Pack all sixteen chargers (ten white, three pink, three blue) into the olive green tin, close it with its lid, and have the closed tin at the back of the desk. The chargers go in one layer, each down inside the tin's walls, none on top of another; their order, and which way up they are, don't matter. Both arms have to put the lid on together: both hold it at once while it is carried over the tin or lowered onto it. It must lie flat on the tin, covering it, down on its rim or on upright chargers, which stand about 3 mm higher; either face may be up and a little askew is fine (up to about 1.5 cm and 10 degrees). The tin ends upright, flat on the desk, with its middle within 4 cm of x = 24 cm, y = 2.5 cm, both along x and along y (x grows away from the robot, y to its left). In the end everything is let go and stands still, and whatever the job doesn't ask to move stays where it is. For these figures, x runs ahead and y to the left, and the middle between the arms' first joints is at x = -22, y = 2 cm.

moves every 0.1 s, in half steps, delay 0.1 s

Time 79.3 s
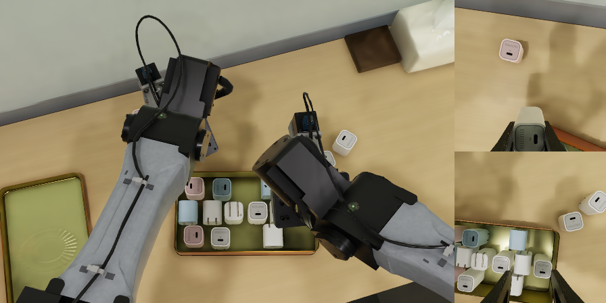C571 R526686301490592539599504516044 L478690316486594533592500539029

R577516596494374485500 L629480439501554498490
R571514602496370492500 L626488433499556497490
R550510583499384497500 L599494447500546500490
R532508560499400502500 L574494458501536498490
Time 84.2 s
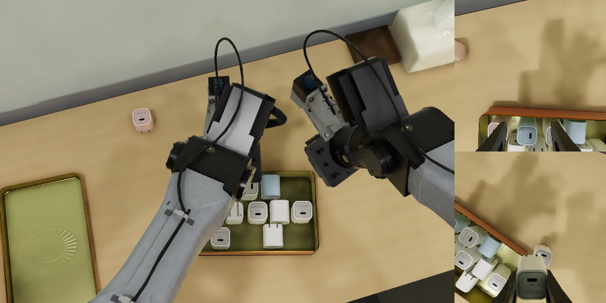C571 R531685312479593529584502555029 L493690314498591541600499508048

R476502466498606499490 L368490596516494503500
R487498483503590499490 L370506591511494504500
R504512501508564496490 L396514570507498504500
R513530505506542494490 L423510552506500502500
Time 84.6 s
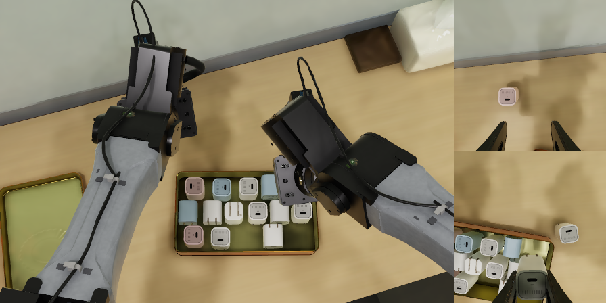C571 R525687304492595530599503515029 L469687330492586550598499517048

R519532506506524494490 L462526523502504501500
R520536498503514491490 L487544502496506499500
R520526496502510488490 L497550490492506499500
R518518498502508488490 L495552484490504499500
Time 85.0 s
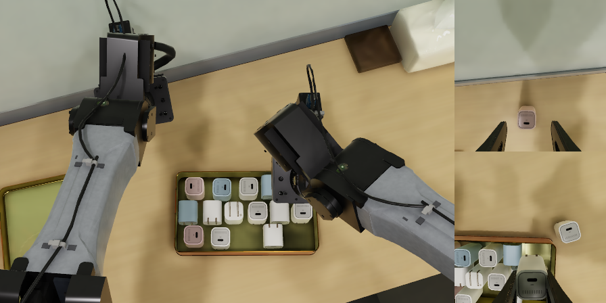C571 R525689305494594532600505503029 L463689336490584553598500518048

R515514499503506491490 L495544484492502499500
R515514499503506491490 L494534485492502497500
R515514499503504491490 L494530485492502497500
R515514499503504491490 L496530486494502498500
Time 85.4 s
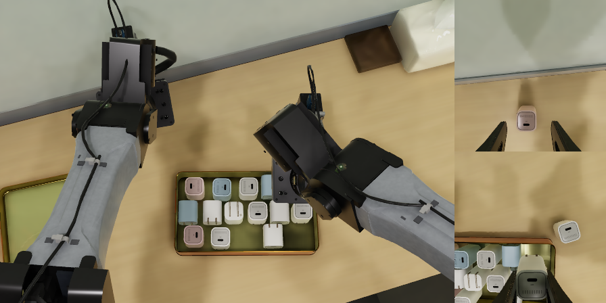C571 R525690305495594532600504502029 L463691335490585552598500518048

R511510498503504492490 L494530485494502498500
R508506501502502494490 L494530485492502497500
R504502501 L496522488494502498500
L496512494
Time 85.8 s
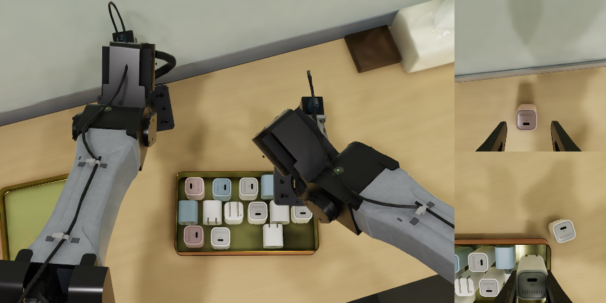C571 R527691305499594533600501501029 L463694334491586551599500517048

L498508495
hold
hold
hold
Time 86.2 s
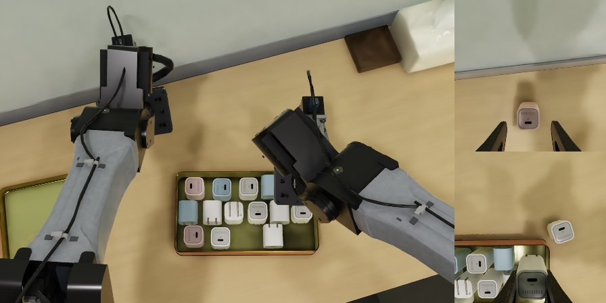C571 R527691305500594534600500500029 L462695333492586550599500516048

hold
R496526499 L497518503
R494550500 L496538505
R498564495 L496552499
R503562492 L498556493
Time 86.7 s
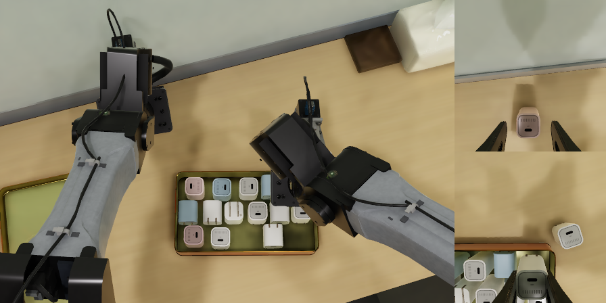C571 R526696306499594535600501501029 L462698335492585551599500517048

R504542495 L500538494
R504528495 L501524496
R501512496 L501510498
R501506498 L500506500
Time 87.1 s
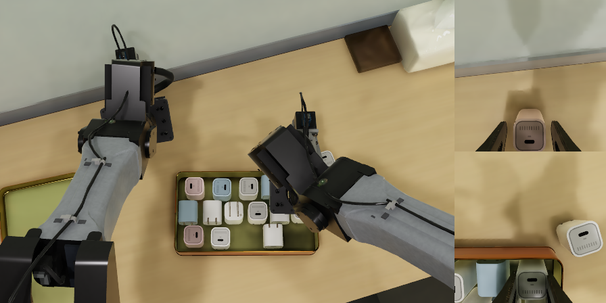C571 R526704305500594534600500501029 L462704333492586550599500517048

R496494505501500503514 L502490507502500501473
R490484509504500506507 L501476515506500500473
R490484509 L501476515506500500488
R490486509 L502476513504500499492
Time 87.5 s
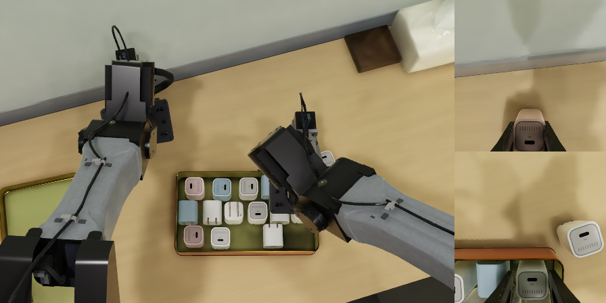C571 R526704305499594534600500501038 L462705333492586550599500517029

R491486508 L502476513504500499492
R491486508 L501476515506500500492
R493486508 L501476515
R491486508 L502476513
R494468504 L501454515506500500490
R496452501504500506500 L501436515506500500490
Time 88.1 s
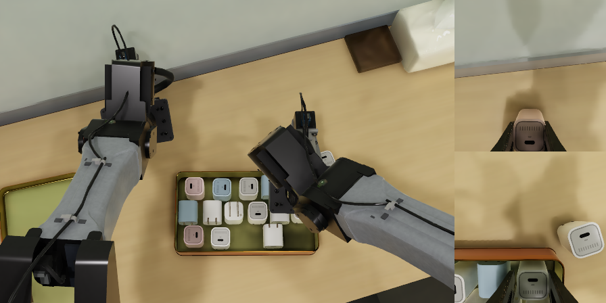C571 R526703305499594534600500501037 L462704334492586550599500516029

R492428506504500506500 L502410513509500499490
R487414514504500506500 L501388511511500499490
R489430520502512505511 L515402488511502499490
R498452518501526503511 L527424469511502499490
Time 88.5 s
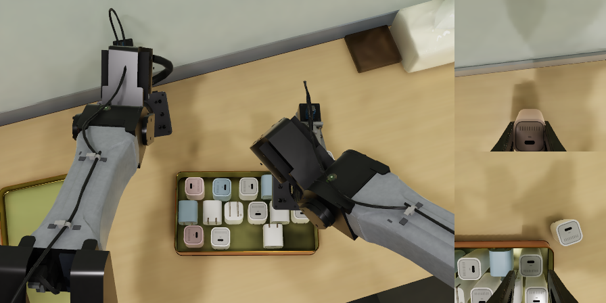C571 R526694305499594534600501500039 L462697333492588547599501516029

R514470522499554502506 L556446435506506500490
R526476528501576503500 L582470403500508500490
R530486536501592503500 L595480391500508500490
R534490537503598503500 L592480392503504499490
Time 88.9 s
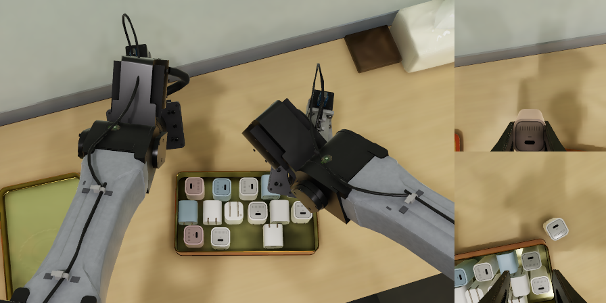C571 R527689306507594532597501477046 L470689324495587549599500510029

R537496540505604504500 L583484393503502499490
R538498538505604504500 L579488394503500499490
R536500538506604502500 L578494391503500499490
R536502536506604502500 L577496393504498499490
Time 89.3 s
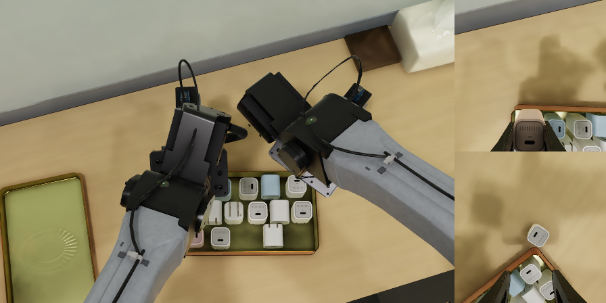C571 R533688311521595524575500434046 L487687307499587549600499503029

R529504531508588503500 L575498393504496499490
R525504526506570502500 L572500394503496499490
R520520509503544499500 L553500414504494499490
R517538500499526496500 L534498438504490499490
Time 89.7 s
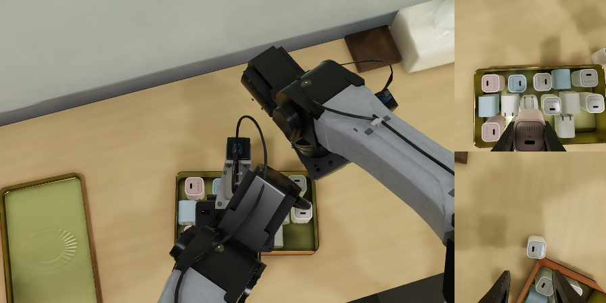C571 R536689315528595516542503409046 L502687289503587549600499496029

R515540493496514494500 L509514467504488501490
R518540489494508494500 L497532484504488501490
R516528491494506494500 L490534492504490501490
R515520493494504494500 L489532490501492504490
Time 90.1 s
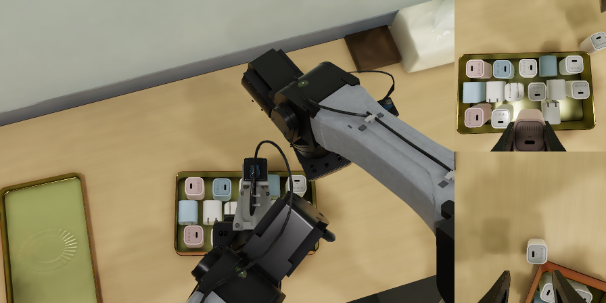C571 R537692315529595515535504407046 L506688285503587550600498497029

R515518494494504494500 L489526488498494506490
R515518494494502494500 L491520490501496504490
R515516494494502494500 L492518491501496504490
R515516494494502494500 L491516489501496504490
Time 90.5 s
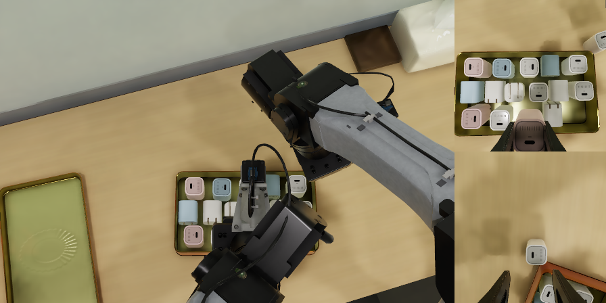C571 R537693314529595514535503406046 L506690285503587550600498499029

R515514494496502494500 L491516489501496504490
R512508496 L491516489501496504490
R508504496 L494510494
L496504499
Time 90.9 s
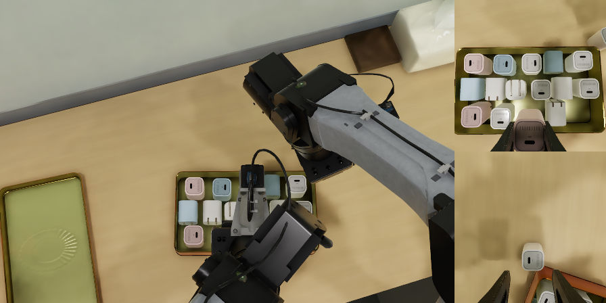C571 R538694314531594512534501406047 L505692284501587550600499499029

hold
hold
hold
hold
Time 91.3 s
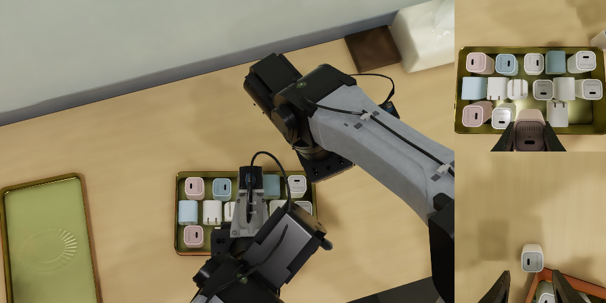C571 R538695314532594512534501406047 L505692284500586550600500501029

hold
R504512501 L503522503
R506526500500502500500 L505546504
R506536502 L502562501
R501538503 L496564494494502504490
R499534502 L496544494
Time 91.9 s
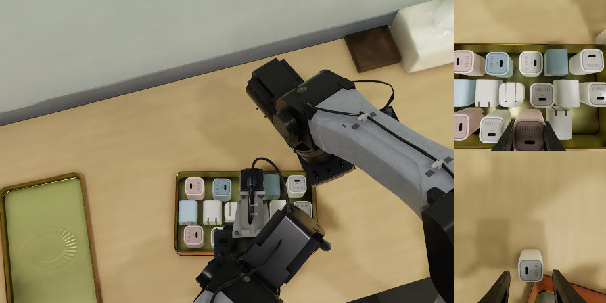C571 R540699314532594512533500406047 L506699285501586551600499501029

R499530502 L496530494
R499520502 L499516497
R499514502 L501510498
R497508501 L505494504501502498514
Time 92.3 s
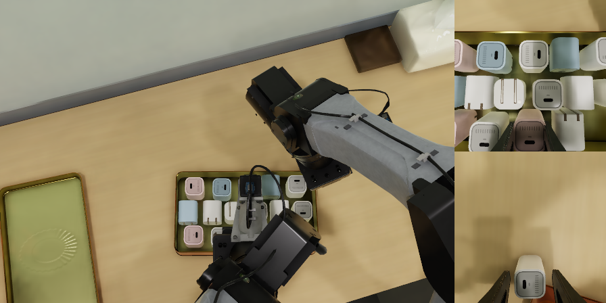C571 R540704313533594511533500406047 L505703284500586551600500501029

R497504503 L509482510504502495507
R493492508503500503474 L509482510
R488484517507500504474 L509482510
R488484517507500504487 L509482510
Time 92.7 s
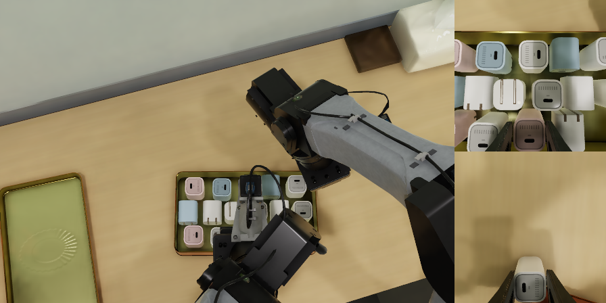C571 R540704313533594511533500406032 L505703284500586551600500501036

R488484515506500506492 L509482510
R488484515506500506492 L509482510
R488484515506500506492 L509482510
R488484515506500506490 L508466507504502495500
R487484514506500506490 L507450504504502495500
R488464511506498506490 L508430507504500495500
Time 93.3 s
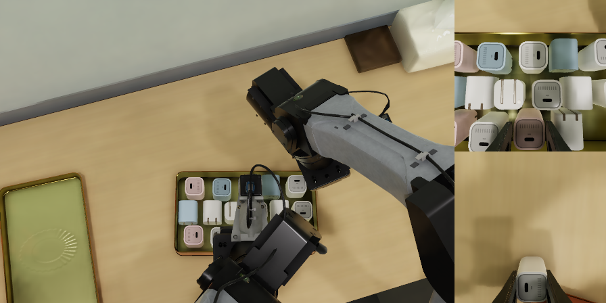C571 R540704314533594511533500406029 L505702284500586551600499500036

R491446508506498506490 L511420512504500495500
R491420508506500506490 L497440503501510496524
R490402511506500506490 L477462492498518499524
R489422496505486504490 L455472483494536504511
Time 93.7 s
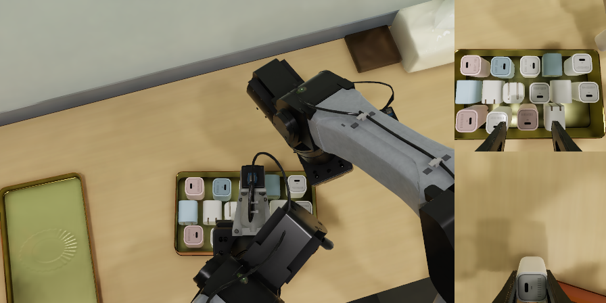C571 R540697314532594512533501406029 L506691285503585552600498499054

R492452474501472503490 L438478477491550508500
R487470447498444499490 L432486470488562511500
R476478428497422497490 L439492468486570510500
R468482421498406495490 L450490474491574508500
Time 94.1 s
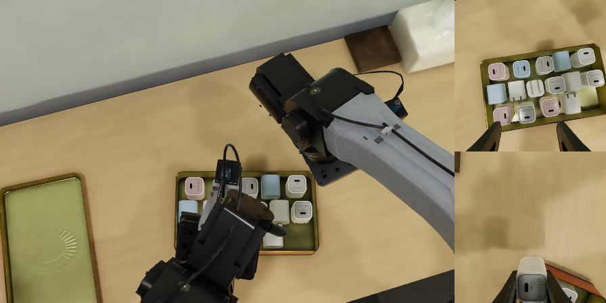C571 R538688311528594518545504411029 L495685284510586549598499481059

R467486423500400494490 L456482481494578506500
R472496421499398491490 L457486479494580506500
R475502419499398491490 L458486479496580505500
R474504421497398490490 L474484491499570502500
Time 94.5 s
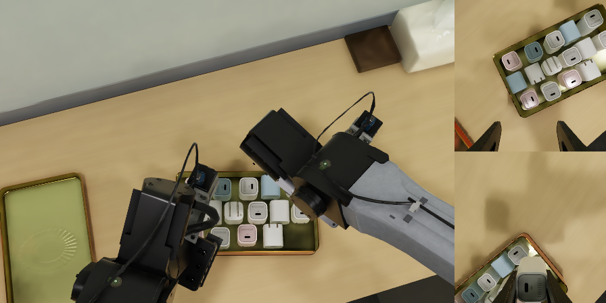C571 R532686299515594531582506443029 L483684281519591538588501453059

R473506419497398490490 L485488495502560501500
R477508433496414492490 L500514494499542497500
R482510443496430492490 L506540489495528496500
R490528463494454492490 L508542488493516496500
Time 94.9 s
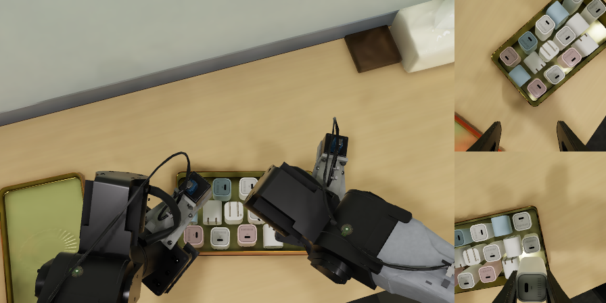C571 R528685289502593537599504485029 L478683280526591533574503433059

R495544473492472491490 L506542483491510495500
R500544481492484493490 L503530484493506496500
R502538482491488495490 L503524486493504496500
R501528484493490496490 L502520488493504496500
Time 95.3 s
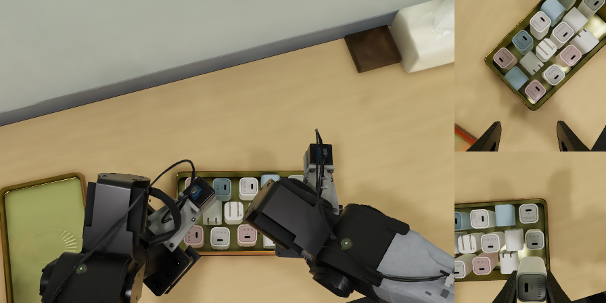C571 R527688287500593537600502497029 L479686280527591532571503430059

R501522484493492496490 L504518489493504496500
R501518484493492496490 L502518488493502496500
R501518484492492497490 L502518488493502496500
R501516485494492498490 L503516491492502497500
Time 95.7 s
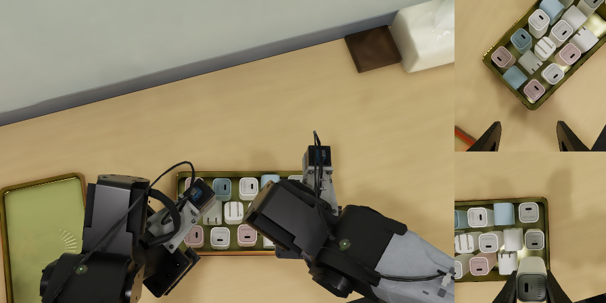C571 R527689287500593536600501497029 L479687279528591531571502430059

R501518485494492498490 L504510495
R500512487494494498490 L501506496
R499508491
R498504495
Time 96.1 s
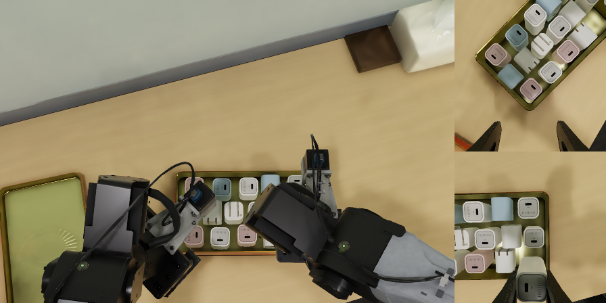C571 R527691286499594534600501500029 L479688278529591529571500429059

R499504496
hold
hold
hold
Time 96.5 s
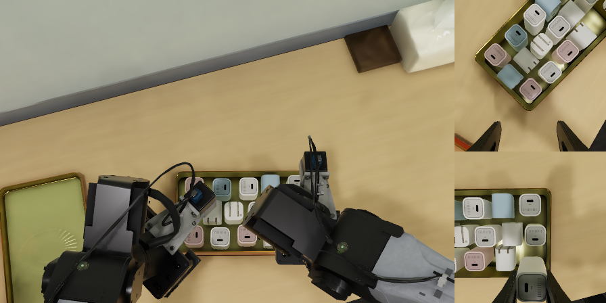C571 R527691285499594533600500501029 L479688278529591529570500429059

hold
R499524502 L500500500
R497548501
R501560498
R506556496
R505538498
